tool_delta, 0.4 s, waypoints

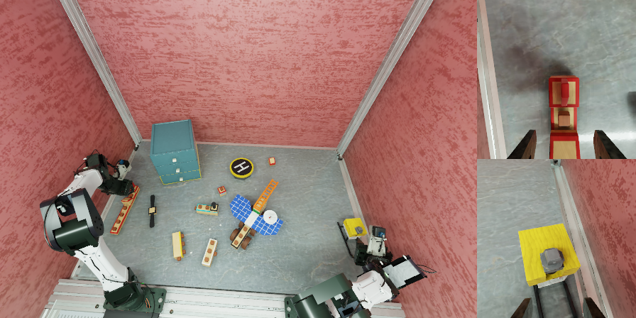R 461 786 259, 22 54 82, 98 -10 -20, 45. L -490 824 497, 6 93 35, 99 -1 -14, 50. Camera 896, 1 77 64, 100 -1 0

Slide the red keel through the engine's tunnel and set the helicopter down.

R506495500502507495499 L500498502501498498499
